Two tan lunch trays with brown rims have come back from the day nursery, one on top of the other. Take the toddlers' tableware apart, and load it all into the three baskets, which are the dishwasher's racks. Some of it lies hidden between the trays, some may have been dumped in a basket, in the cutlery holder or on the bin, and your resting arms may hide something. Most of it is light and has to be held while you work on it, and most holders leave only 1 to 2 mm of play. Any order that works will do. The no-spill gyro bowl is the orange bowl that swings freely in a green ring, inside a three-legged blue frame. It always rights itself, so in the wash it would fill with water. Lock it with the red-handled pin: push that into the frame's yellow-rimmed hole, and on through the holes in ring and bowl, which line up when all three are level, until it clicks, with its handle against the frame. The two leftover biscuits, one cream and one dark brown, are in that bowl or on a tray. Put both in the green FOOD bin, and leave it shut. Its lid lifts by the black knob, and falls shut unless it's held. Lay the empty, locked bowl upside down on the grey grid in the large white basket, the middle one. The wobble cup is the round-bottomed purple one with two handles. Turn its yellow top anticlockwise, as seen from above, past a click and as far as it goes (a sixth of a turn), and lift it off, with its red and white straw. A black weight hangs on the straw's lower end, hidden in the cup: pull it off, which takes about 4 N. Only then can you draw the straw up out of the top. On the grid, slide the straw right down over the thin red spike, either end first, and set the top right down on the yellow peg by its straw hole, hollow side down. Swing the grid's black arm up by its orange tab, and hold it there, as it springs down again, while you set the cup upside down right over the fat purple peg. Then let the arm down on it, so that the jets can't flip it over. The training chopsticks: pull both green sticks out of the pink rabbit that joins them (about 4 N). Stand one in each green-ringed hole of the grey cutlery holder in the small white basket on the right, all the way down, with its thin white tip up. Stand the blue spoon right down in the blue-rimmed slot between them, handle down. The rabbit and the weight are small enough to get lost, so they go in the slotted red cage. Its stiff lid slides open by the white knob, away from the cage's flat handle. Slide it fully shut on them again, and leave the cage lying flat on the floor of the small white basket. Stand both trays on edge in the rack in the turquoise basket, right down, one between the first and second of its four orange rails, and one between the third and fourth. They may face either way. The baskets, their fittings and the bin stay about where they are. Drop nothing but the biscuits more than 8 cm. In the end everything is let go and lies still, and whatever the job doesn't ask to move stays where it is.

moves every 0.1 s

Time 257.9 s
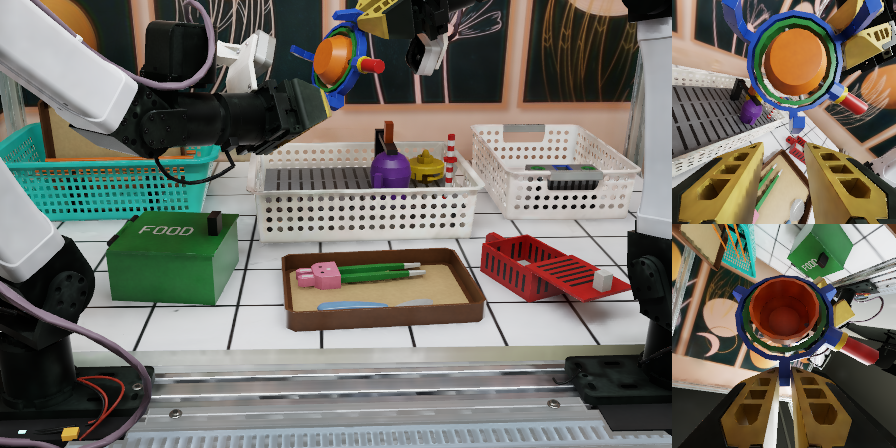C520 R506517472406530481530540414009 L495544462576513564560448439037

L511482509505499496500
L511482510505499496500
L512485511504499497500
L511485510504499497500
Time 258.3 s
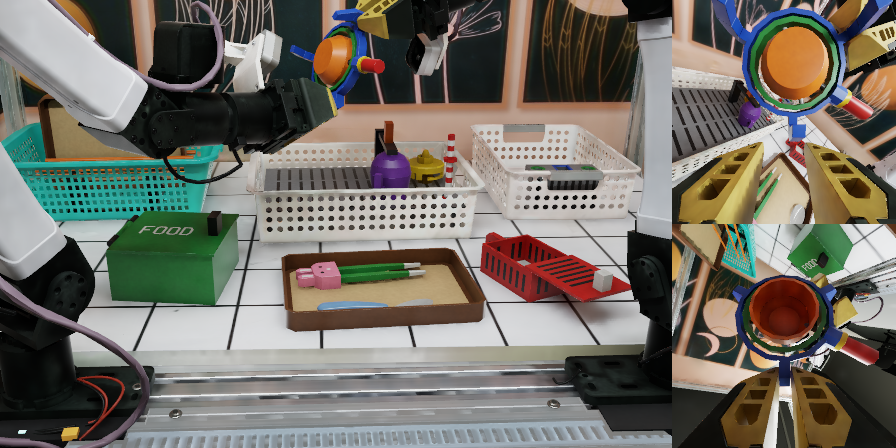C520 R506517472406530481530540414009 L497544463576512564560448439037

L509483508504499497500
L507483507504499497500
L506484506504499497500
L506485505503500497500
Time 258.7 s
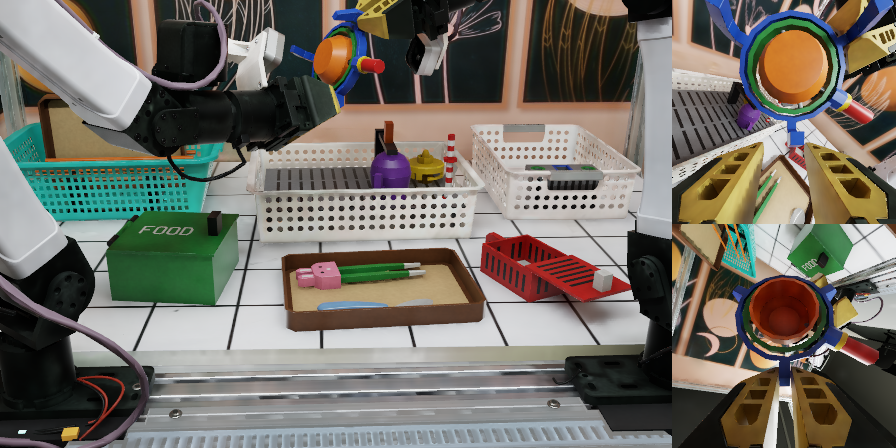C520 R506517472406530481530540414009 L498544464576511564560448439037

L506486505503500497500
L506486505503500497500
L505488504503500498500
L503492502
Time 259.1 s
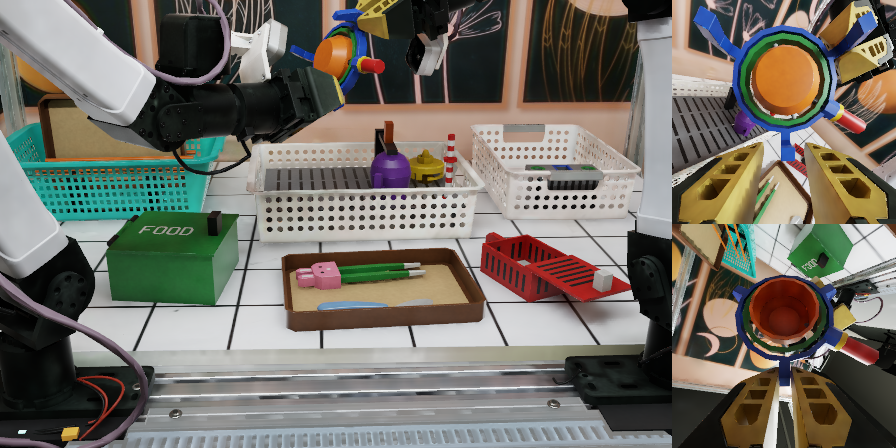C520 R506517472406530481530540414009 L499541465576508564558448437037

L501497501
hold
hold
hold
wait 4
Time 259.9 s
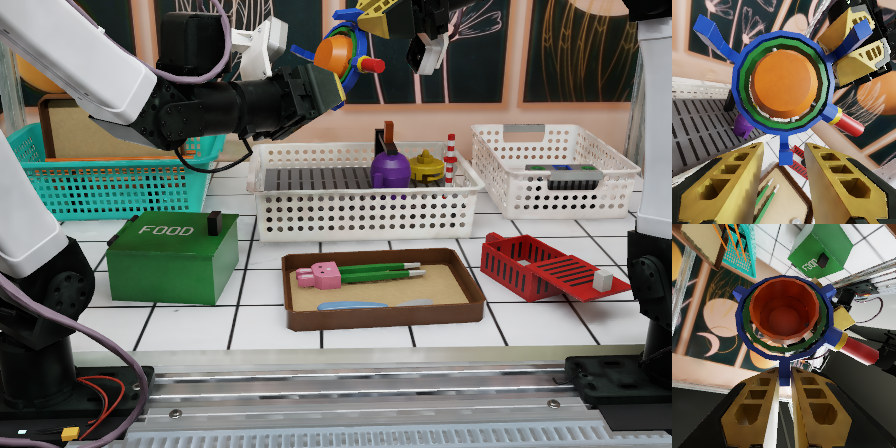C520 R506517472406530481530540414009 L499540465576507565558449437037

L500501500500500500463
L501501500500500500463
L500500500500500500485
L500500500500500500492
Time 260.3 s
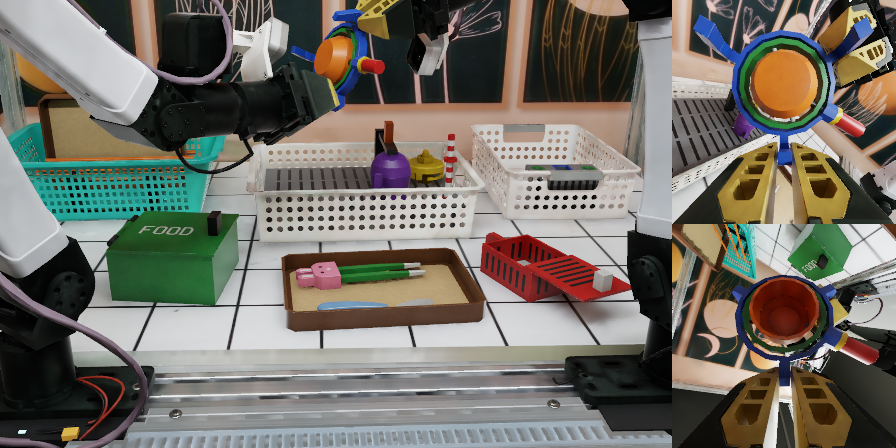C520 R506517472407530481530540413009 L499540465576508565559449438009

L500499499500500500492
L500499499500500500492
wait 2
R500499499499499500524
R500499499499499501524
R500499499499500500518
hold
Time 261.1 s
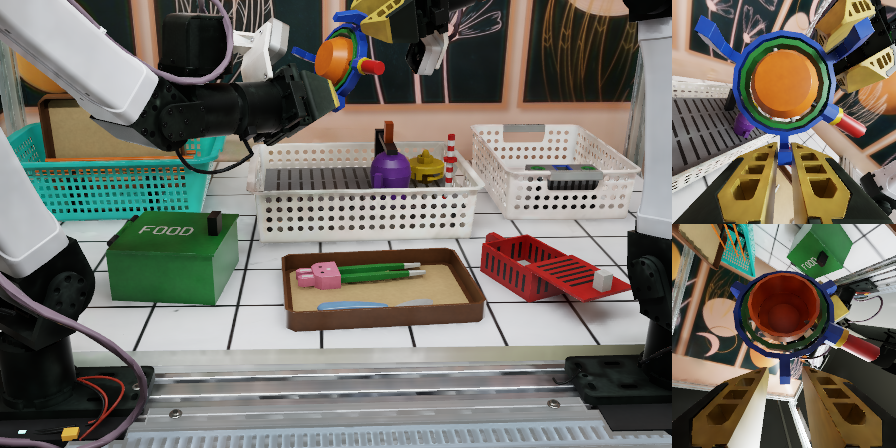C520 R506517472406529480531540413031 L499541465576508565559449438009

R509498501
R516497502
R520495503500500500500 L500498500
R517496502 L500498500
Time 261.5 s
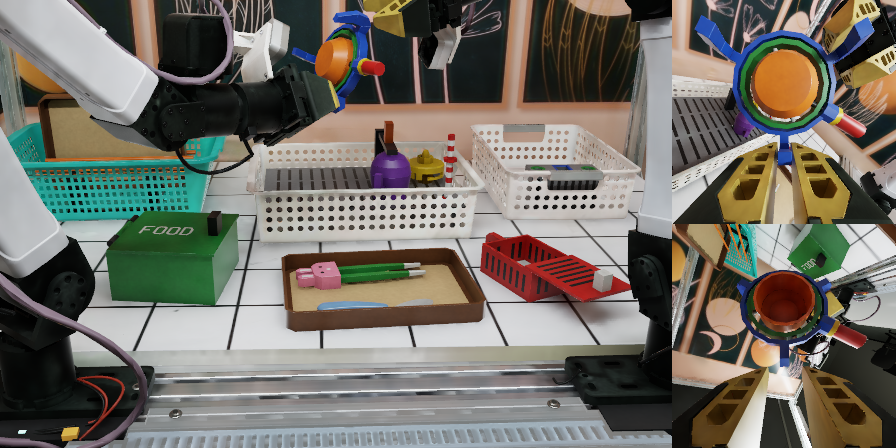C520 R509515472406530482530540413031 L499541465576508565559449438009

R512500502 L500498500
R509504504497498499500 L500498500
R509504506497499499500 L499498500
R508507509497500499500 L499498500
